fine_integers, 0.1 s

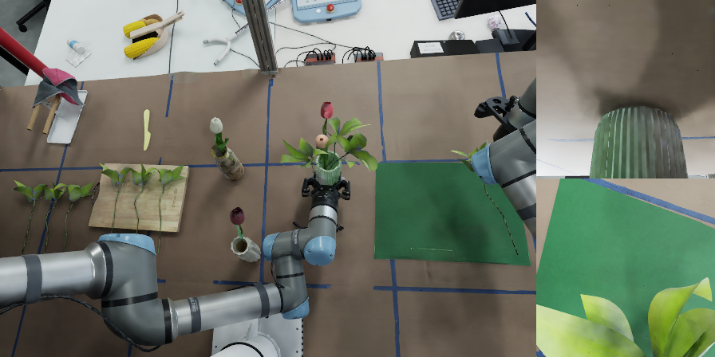R 481 -612 195, -35 14 -93, 32 -91 -26, 4. L 539 -216 65, 86 -9 -50, 10 100 -1, 72. Camera 166 -193 1093, 33 15 -93, 3 -99 -15
48149,-61239,19454,-28463,-5430,4725,358,53888,-21632,6543,956,20951,-718,7230

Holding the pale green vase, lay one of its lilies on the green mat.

50291,-68164,12675,-26571,-2527,6800,0,53891,-21615,6552,959,20952,-708,3148
